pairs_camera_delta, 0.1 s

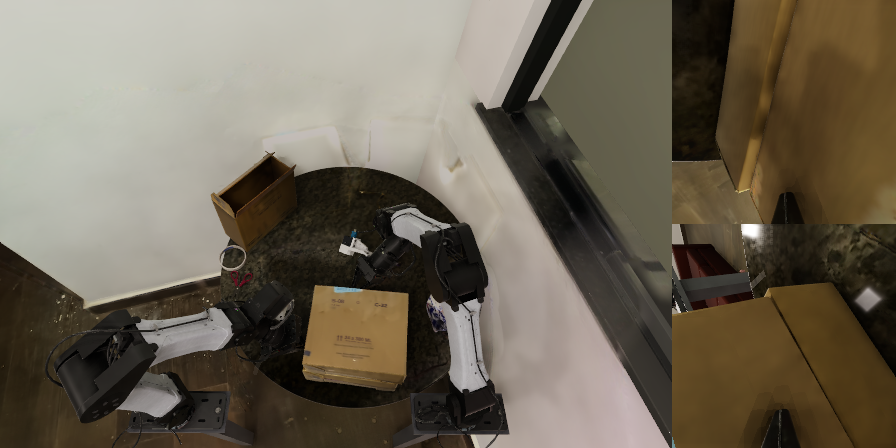R 47 168 1036, -63 73 27, 51 13 85, 0. L -78 286 955, 57 47 68, 81 -44 -38, 0. Camera 1114, 2 -53 -85

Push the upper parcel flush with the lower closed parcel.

R: position x=-1 y=+1 z=-1 rotation rx=+0.1 ry=+0.1 rz=+0.1 | L: position x=-4 y=+3 z=+1 rotation rx=-0.1 ry=-0.7 rz=-0.1
